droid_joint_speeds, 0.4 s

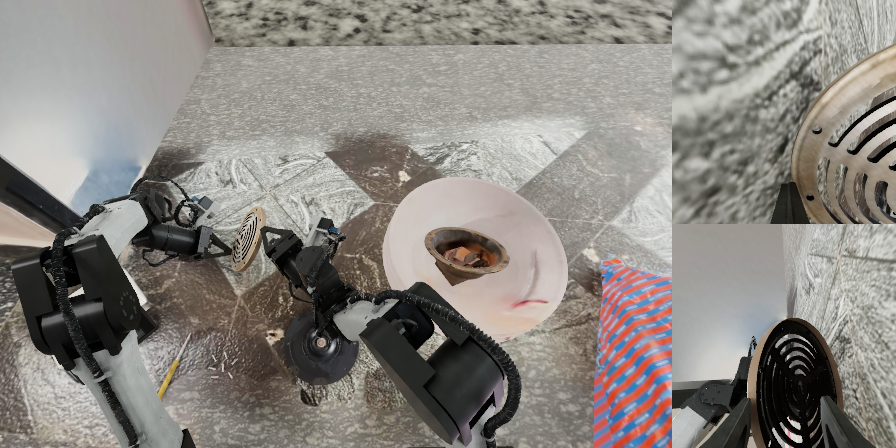R joints 40 121 54 57 -2 84, 415 126 102, 73 66 -17, -6 -18 -98, 47. L joints 18 136 100 -64 44 29, 427 248 13, 10 -70 -71, -16 -72 68, 0. Camera 96 -11 698, 51 -1 -86, -1 -100 0

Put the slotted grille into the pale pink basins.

[-0.03, -0.13, 0.14, -0.27, -0.07, -0.03, 0.44, 0.00, 0.00, 0.00, 0.00, 0.00, 0.00, 1.00]
